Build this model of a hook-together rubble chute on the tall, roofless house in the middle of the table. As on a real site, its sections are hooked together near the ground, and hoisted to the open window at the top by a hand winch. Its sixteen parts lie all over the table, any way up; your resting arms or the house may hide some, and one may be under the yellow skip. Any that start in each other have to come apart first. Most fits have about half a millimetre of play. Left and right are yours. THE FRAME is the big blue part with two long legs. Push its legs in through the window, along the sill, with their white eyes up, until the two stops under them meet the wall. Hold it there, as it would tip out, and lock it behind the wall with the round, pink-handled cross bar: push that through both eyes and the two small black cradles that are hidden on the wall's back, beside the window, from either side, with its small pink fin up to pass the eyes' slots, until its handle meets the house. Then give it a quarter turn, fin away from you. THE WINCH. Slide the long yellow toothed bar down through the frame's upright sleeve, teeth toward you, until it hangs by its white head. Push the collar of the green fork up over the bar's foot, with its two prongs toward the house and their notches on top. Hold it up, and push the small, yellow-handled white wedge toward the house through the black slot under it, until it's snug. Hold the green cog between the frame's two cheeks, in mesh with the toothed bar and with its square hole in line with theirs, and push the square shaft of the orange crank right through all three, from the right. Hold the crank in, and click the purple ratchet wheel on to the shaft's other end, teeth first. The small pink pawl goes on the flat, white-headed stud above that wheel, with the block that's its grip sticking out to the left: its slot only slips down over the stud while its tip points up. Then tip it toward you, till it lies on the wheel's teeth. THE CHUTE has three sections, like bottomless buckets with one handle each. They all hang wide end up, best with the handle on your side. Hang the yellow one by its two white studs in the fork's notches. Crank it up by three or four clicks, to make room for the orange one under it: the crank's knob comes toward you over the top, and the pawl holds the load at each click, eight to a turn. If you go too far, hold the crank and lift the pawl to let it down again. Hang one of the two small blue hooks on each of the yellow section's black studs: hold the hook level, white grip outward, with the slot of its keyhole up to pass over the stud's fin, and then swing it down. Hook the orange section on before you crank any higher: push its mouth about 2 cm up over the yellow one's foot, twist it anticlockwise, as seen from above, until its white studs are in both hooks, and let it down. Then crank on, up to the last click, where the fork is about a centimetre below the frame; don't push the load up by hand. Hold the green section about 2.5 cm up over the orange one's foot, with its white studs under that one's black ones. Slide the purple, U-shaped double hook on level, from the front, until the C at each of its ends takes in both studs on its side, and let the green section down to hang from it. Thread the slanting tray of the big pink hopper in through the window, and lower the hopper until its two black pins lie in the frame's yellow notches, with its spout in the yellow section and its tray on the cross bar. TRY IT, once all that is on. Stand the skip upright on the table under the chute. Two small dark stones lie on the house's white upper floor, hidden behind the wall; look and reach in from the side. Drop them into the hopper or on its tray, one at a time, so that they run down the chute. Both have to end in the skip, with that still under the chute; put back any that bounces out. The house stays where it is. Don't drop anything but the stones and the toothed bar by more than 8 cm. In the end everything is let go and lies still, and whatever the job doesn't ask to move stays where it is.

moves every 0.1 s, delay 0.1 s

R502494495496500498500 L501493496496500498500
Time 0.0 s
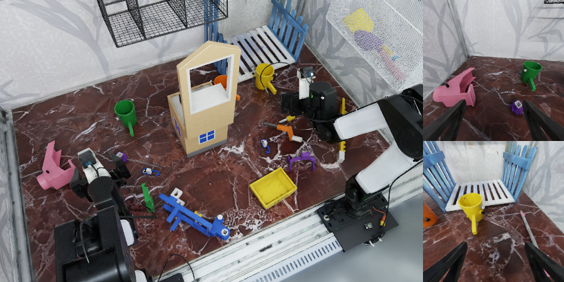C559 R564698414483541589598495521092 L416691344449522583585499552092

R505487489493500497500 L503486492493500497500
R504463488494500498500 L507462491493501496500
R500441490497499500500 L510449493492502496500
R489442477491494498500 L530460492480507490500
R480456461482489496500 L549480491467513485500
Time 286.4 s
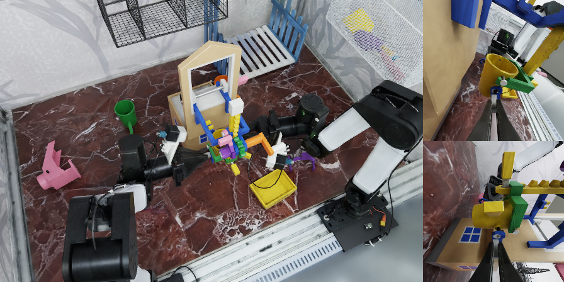C559 R514678357402500481501400497009 L492681343593513534537465414008

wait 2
L500500500
L498500501500499500492
L498500501500499500514
L498500501500500500511
L498500501500499500509
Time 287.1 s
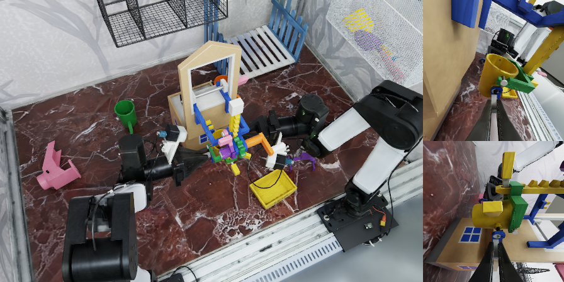C559 R514678357402500481501400497009 L492681343593513534536464414014

L497499502
L497498502
L497498502
L497498502
L497498502
L498498501
hold
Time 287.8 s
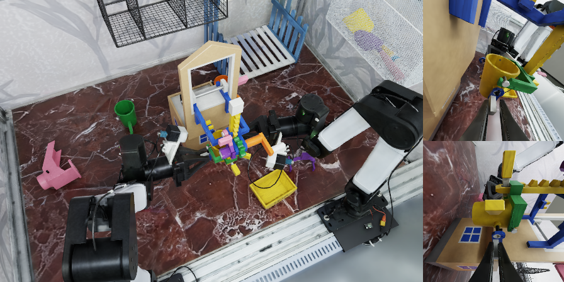C559 R514678357402500481501400497009 L493681343593513534536464414019

hold
hold
hold
hold
R499499500499502499492
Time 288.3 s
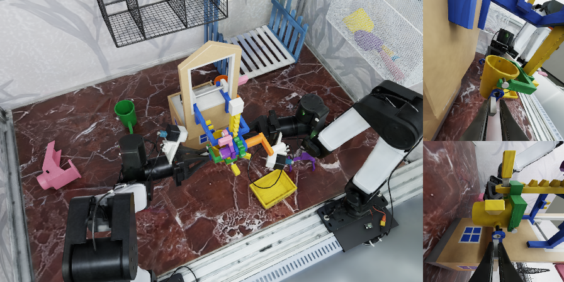C559 R514678357402500481501400497009 L493681343593513534537465414019

R498499500498505498492
R499499500498505498492
R499501500498503499492
R500505500498502498492
R500507499497501498492
R500507499497501498492
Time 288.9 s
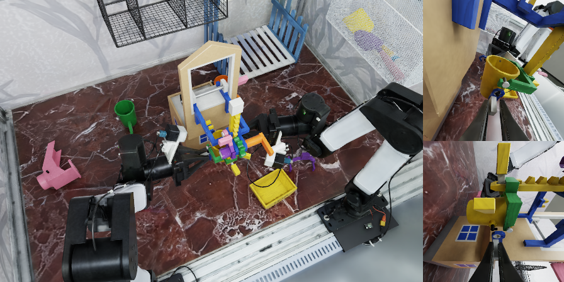C559 R514676358401500485501400496009 L492681343593513534537465414019

R501506498
R500505498
R500503499
hold
hold
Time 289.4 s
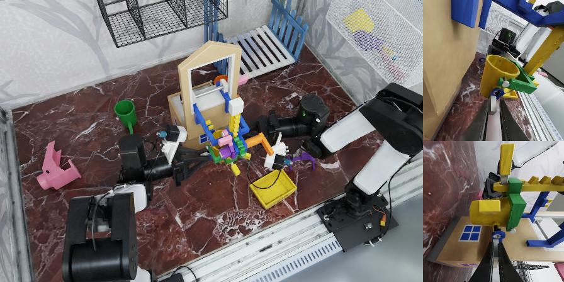C559 R514677357401501486500400498009 L492681343593513534537465414019

hold
hold
hold
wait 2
R500500499501499501492
R499500498501498501492
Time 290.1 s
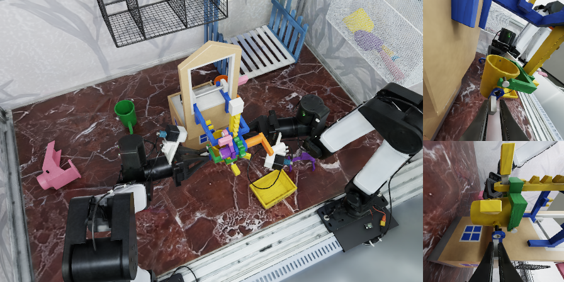C559 R514678357401501486499400499009 L492681343593513534537465414019

hold
R500496499503498502492
R500494499503499502492
R500494499503499502492
R500495499503499502492
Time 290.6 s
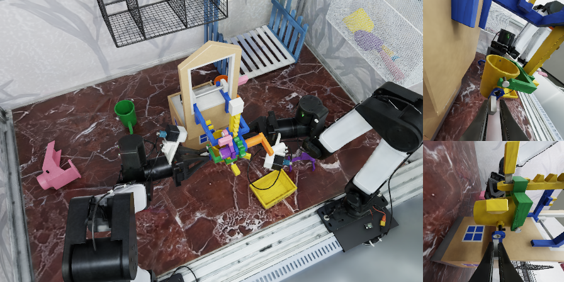C559 R513679358401501486499400500009 L492681343593513534537465414019

R500495499503499502492
R500496499
R500497499
hold
hold
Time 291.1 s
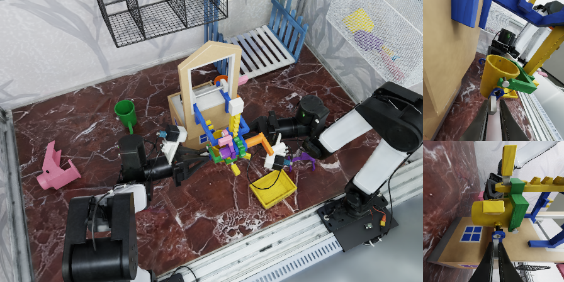C559 R514678357401500485500400498009 L492681343593513534537465414019

hold
R499499501
R498499501500501500492
R498499500
R497498500
R497498501
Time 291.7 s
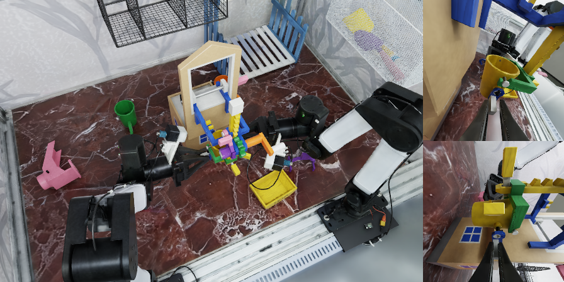C559 R513678357401500484500400498009 L492681343593513534537465414019

R497498501
R497498502
R496498502
R496499501
R496499501500501500492
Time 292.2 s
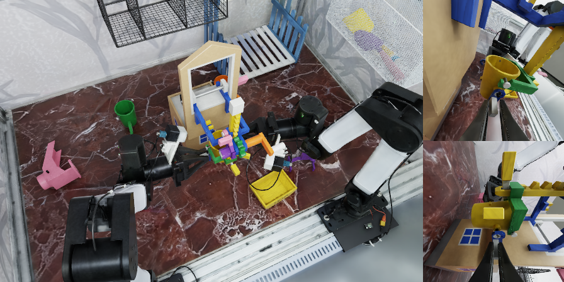C559 R513678356401500483500400497009 L492681343593513534537464414019

R497500501
R497499502
R498500502
R498500503
R498500503
R498500503
R498500503
R499501502
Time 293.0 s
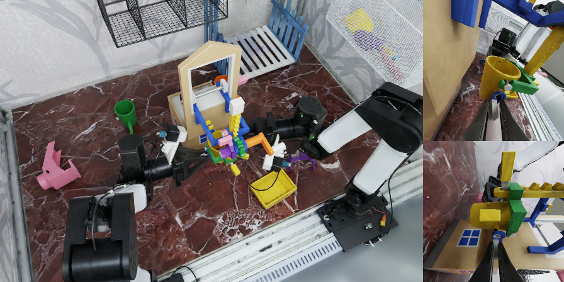C559 R512677355401500483501400497009 L492681343593513534537464414019

R500502502
R500502501
hold
hold
hold
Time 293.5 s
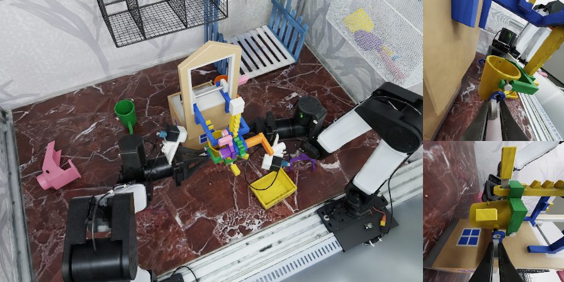C559 R512677356401500484501400497009 L492681343593513534537464414019

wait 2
R501499500501498501492
R503497500503497502492
R503499503503497502492
R502500504503497502492
R502501505503497502492
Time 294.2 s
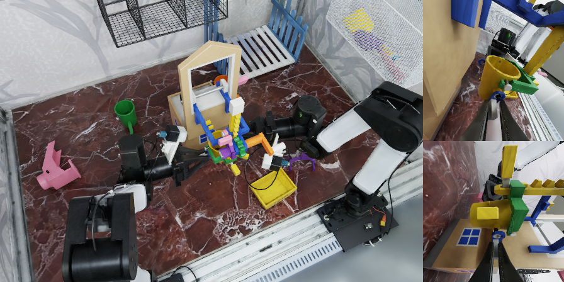C559 R512678357401500483501400497009 L492681343593513534537464414019

R502500502503497502492
R502498500503497502492
R502497498502498502492
R502497498502498502492
R502498499502498502492
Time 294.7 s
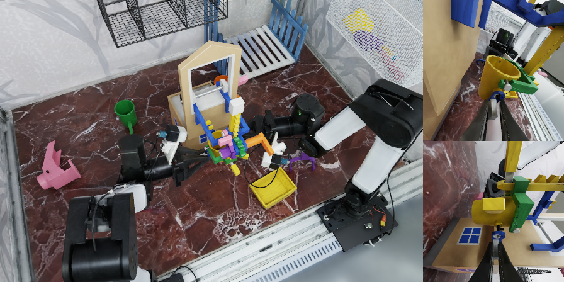C559 R511678358402499482501400496009 L492681343593513534537464414019

R502498499
R502499499
R501498499
hold
hold
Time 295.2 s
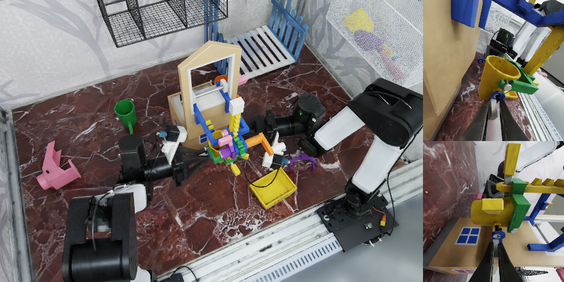C559 R512678357402498480503400494009 L492681343593513534537464414019

hold
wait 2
R499501501498501499492
R498502501498502499492
R497502500498502499492
R497502500
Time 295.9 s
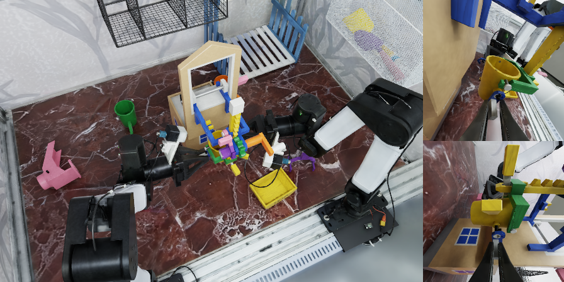C559 R512678357402498480503400494009 L492681343593513534537464414019

R497501500
R496501500
R495501499
R495501499
R495501499
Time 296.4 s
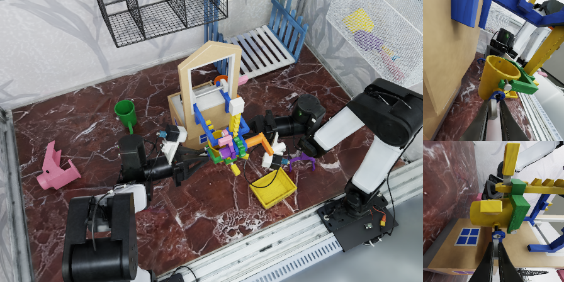C559 R511677357402498481503400495009 L492681343593513534537464414019

R495501498
R496501499
R497501500
R498501500
R498501500
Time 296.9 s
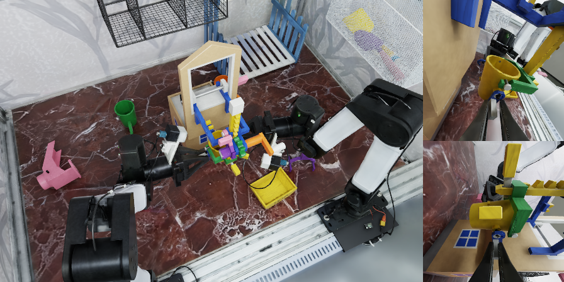C559 R511678356402498481503400495009 L492681343593513534537464414019

R498501500
hold
hold
hold
hold
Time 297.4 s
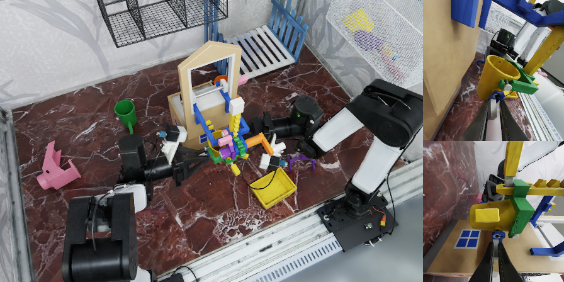C559 R510678356402498482502400496009 L492681343593513534537464414019

hold
hold
hold
hold
R499498501503500502492
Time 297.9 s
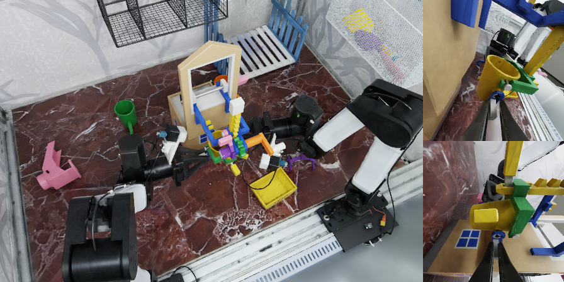C559 R510678356402499482502400496009 L492681343593513534537464414019

R498497501505500503492
R497496500506500504492
R496496500507500504492
R496498499506500504492
R495499499505499503492
R496499499505499503492
R497498500504499503492
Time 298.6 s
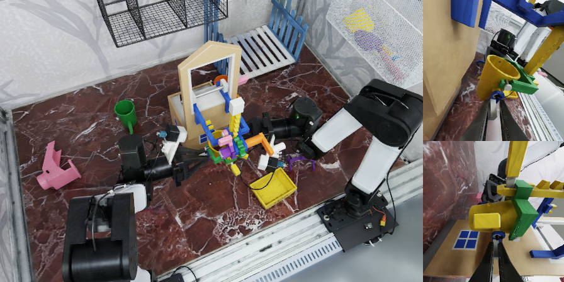C559 R509678356402498482504400493009 L492681343593513534537464414019

R498499500504499502492
R498499500504499502492
R498499500503499502492
R498499500503499502492
R499499499503499502492
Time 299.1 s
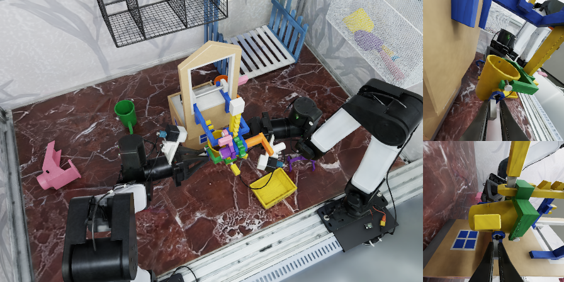C559 R509678356402497482505400492009 L492681343593513534537464414019

hold
hold
hold
hold
R500506498486497493492
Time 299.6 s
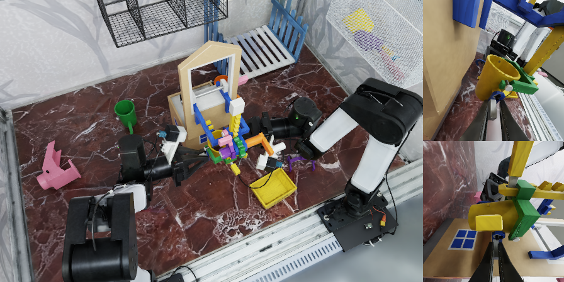C559 R509677356402496482506401490009 L492681343593513535537464414019

R499512497473495486492
R499514498465496482492
R500514497462496480492
R501514496461498480492
R502514496461499479492
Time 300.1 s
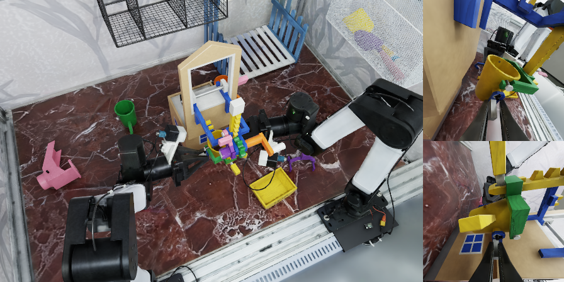C559 R508678356402502479495401514009 L492681343593513535537464414019

R502513495461500479492
R503513494461500479492
R503512494462500479492
R504512493462500479492
R504511493462500479492
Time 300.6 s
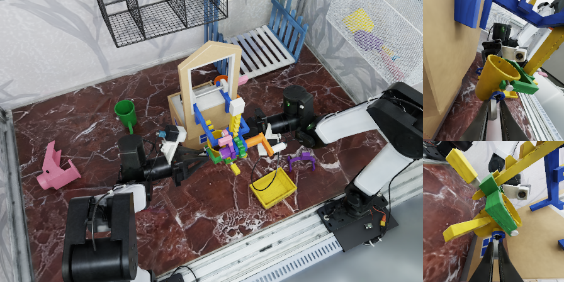C559 R508680356404513475476416549009 L492681343593513535537464414019

R504510492462501479492
R503506494466501481492
R502502496471502484492
R502502497479502488492
R501501498487502492492
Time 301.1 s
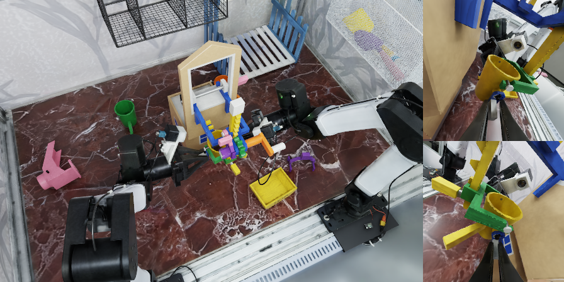C559 R509681355407520468463444574009 L492681343593513535537465414019

R501500499492502495492
R501500499494501496492
R501500499495501497492
R501500499496501497492
R500500499496502497492
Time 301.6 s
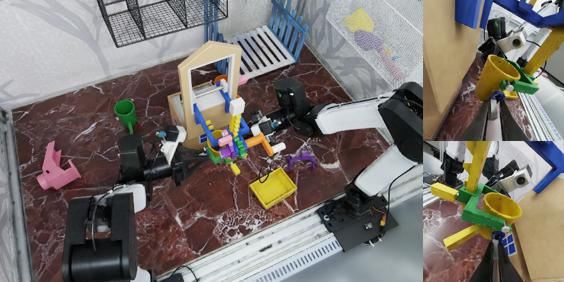C559 R509681355408521467461449577009 L492681343593513535537465414019

R500500499496502497492
R501500499496501497514
R500500499497501498511
R500500499499501498508
R502499501
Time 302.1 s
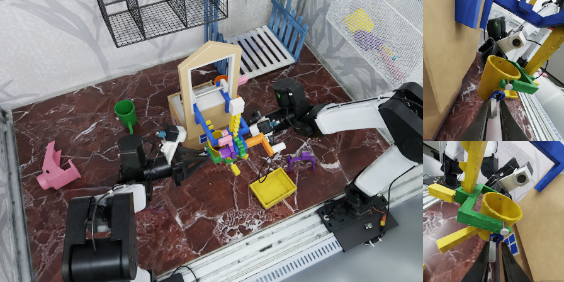C559 R509681354408523467460453579019 L492681343593513535537465414019

R502497502
R502497501
R501497501
R500498501
hold
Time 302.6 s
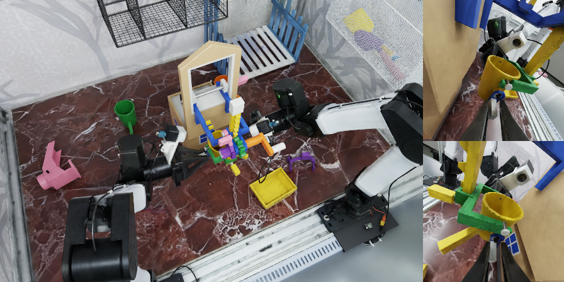C559 R509681354408524468460454579019 L492681343593513535537465414019

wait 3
R508499499500498501500 L495501495500502500500
R514499499499497500500 L490501490499503499500
R518499498498496500500 L489501487499504499500
R514500495497496499500 L491498490501504499500
R511500495497497499500 L492496493502503500500
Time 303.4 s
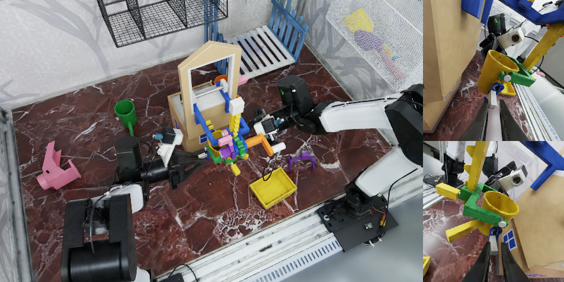C559 R512680355408523468460452579019 L490682341593514533536461415019

R509500497498498499500 L492493497503502500500
R509498500 L490491500504501500500
R509497502499499500500 L490490500505501500500
R509497502 L491491500504501500500
R509498501498500500500 L490490500504501500500
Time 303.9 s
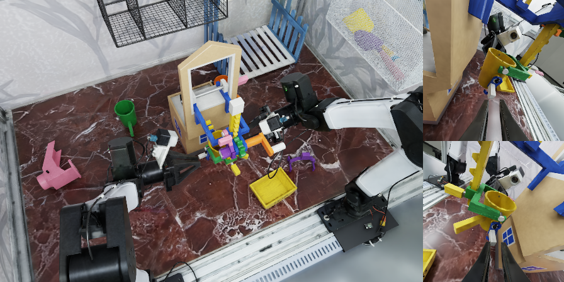C559 R515679357408524468460452578019 L487682340593514533536461415019

R506499498 L493491500504501499500
R504500496 L495492500504501499500
R503502495497498500500 L498493499503501499500
R503503495497498499500 L499494499503501499500
R503503495497498499500 L499494499503501499500
